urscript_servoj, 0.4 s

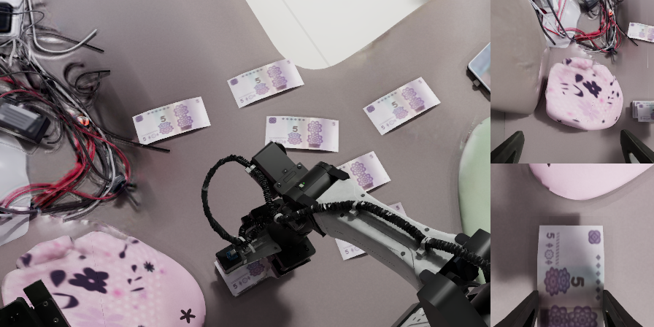R joints 13 89 51 -47 -25 -77, 239 -71 50, -3 43 -90, 100 2 -3, 61. L joints 13 78 99 -83 7 11, 283 245 305, 48 -2 -88, 1 -100 2, 94. Camera 113 32 950, 29 -17 -94, -50 -87 0
servoj([0.2247, 1.5601, 0.8875, -0.8281, -0.4412, -1.3425]) # right
rq_move(89) # right
servoj([0.2270, 1.3639, 1.7198, -1.4450, 0.1217, 0.1833]) # left
rq_move(0) # left

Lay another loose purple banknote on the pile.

servoj([0.2223, 1.5428, 0.8522, -0.7781, -0.4154, -1.3171]) # right
rq_move(103) # right
